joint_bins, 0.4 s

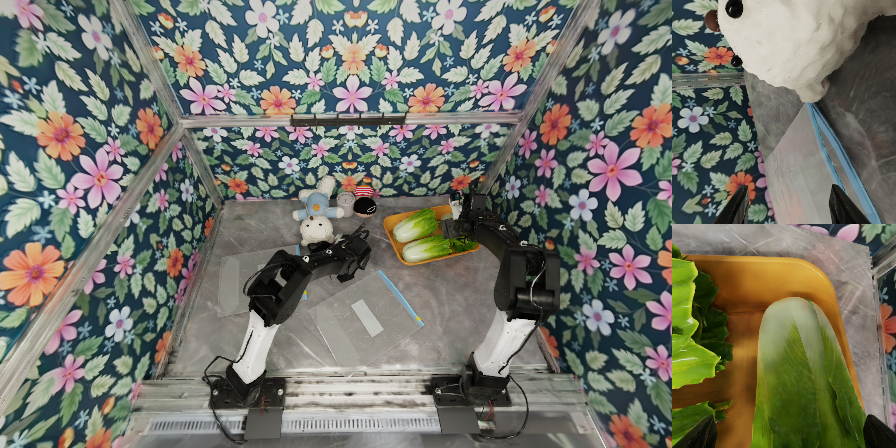R joints -7 109 79 -18 5 -16, 499 -378 120, 64 -17 -75, 5 -96 26, 84. L joints -42 123 84 -42 -64 7, 412 141 96, 65 64 -42, -26 -33 -91, 49. Camera -124 52 890, 64 1 -77, 0 -100 -1

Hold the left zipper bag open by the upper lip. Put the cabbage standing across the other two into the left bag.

128 128 128 128 128 128 216 128 133 123 137 128 127 125
